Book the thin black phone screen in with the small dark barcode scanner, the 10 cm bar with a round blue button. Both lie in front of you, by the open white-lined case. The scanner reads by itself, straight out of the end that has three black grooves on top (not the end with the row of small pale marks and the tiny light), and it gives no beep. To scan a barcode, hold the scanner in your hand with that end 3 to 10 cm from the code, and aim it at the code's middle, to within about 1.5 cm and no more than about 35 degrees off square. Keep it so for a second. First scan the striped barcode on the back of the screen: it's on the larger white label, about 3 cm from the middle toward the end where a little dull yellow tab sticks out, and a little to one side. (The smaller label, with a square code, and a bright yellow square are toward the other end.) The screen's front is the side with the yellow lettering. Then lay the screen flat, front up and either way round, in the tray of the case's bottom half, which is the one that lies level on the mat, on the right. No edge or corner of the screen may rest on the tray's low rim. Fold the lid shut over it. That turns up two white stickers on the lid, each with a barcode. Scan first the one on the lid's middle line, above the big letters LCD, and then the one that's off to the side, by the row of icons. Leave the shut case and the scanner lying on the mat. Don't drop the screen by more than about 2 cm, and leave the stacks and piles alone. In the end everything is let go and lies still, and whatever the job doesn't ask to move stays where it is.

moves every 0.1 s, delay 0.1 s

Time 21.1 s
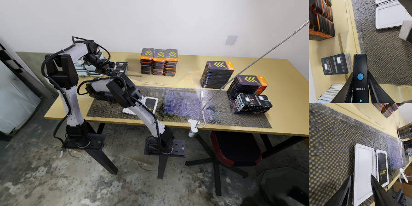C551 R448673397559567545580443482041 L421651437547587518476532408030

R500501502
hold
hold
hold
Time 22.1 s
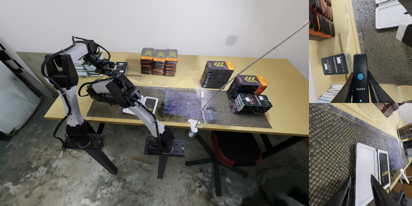C551 R449676397560566545579441482041 L421651437547587518476532408030

R506512498
R505509498
R506507497
R505506498
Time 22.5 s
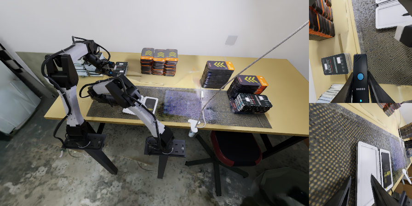C551 R449678397559566546579442481041 L421651437547587518476532408030

R505505498
R509505497
R514505496
R515497495
R517492494497501501500
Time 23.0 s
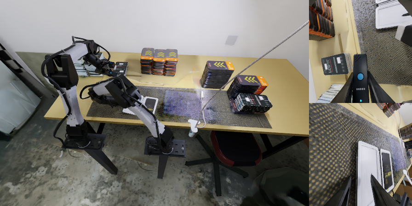C551 R449679396559565548579442481041 L421651437547587518476532408030

R517482495497501503500
R515472496498501506500
R517461497499501512500
R521455496500501516500
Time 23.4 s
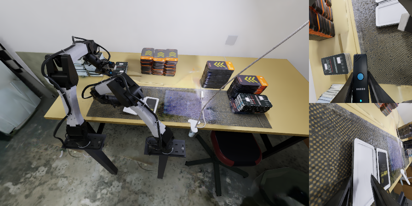C551 R454675395558566547580443481041 L421651437547587518476532408030

R519466496499501513500
R522472494496501516500
R527479492494502519500
R533478489492502523500
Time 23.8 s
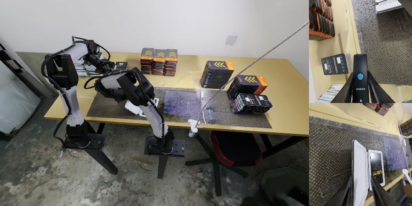C551 R460664394549574547587456478041 L421651437547587518476532408030

R533477489493501525500
R531486487492499526500
R530495485491497525500
R529503484491496525500
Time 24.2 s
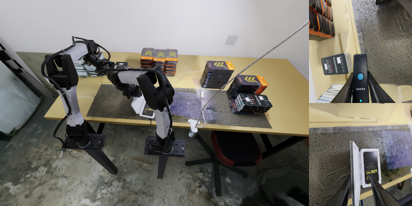C551 R472657393531585543594480473041 L421651437547587518476532408030

R527507483491494526500
R524512483492493527500
R521516484492491528500
R515521484493490528500
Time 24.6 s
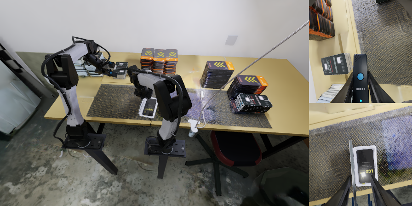C551 R485660391509592538595503470041 L421651437547587518476532408030

R510524485494489529500
R503526486497488527500
R499525488499488525500
R495521488501489520500 L513499493502503505500
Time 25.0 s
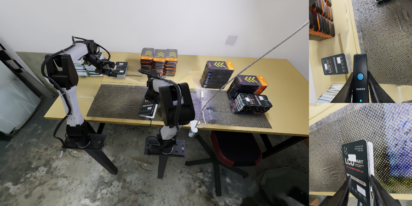C551 R494669389487593533592524470041 L421651437547587518476532408030

R494516490502490516500 L526499487505506510500
R493512491502491512500 L530498484506507513500
R496508491501492510500 L534499482506507515500
R500507491501493508500 L530502482506505517500
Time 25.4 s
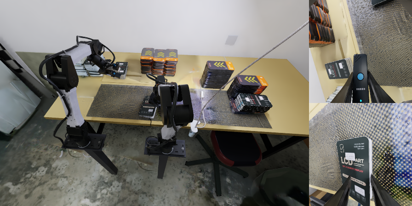C551 R495675387475591534590535474041 L429650433542588520467536412030

R502505493501494507500 L524505484505504517500
R503503494502495506500 L525504484506504518500
R505502494502495505500 L526503485507504519500
R505501494502495505500 L523503486507503518500
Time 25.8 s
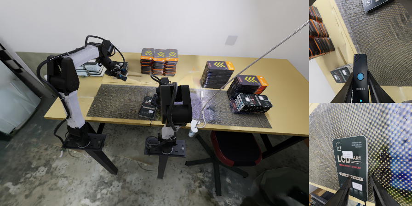C551 R498677386471590533589538474041 L441649427532592522454536419030

R506490495502495503500 L524502486508503518500
R507480495502495502500 L524502487509504519500
R507474500504495502500 L521501489509503518500
R515464512509494499512 L523500489509503518500
